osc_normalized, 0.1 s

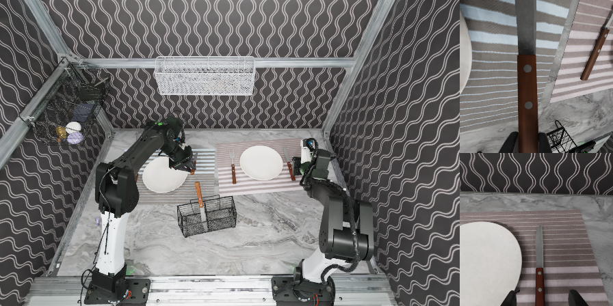R 456 -357 128, 87 5 -49, 6 -100 0, 41. L 421 89 110, -4 -46 -89, 23 -87 44, 16. Camera -116 -58 888, 62 -1 -78, -1 -100 0

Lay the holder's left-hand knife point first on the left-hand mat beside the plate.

[0.000, 0.000, 0.000, 0.000, 0.000, 0.000, 0.07, -0.002, 0.003, -0.036, 0.025, 0.005, -0.013, 0.79]
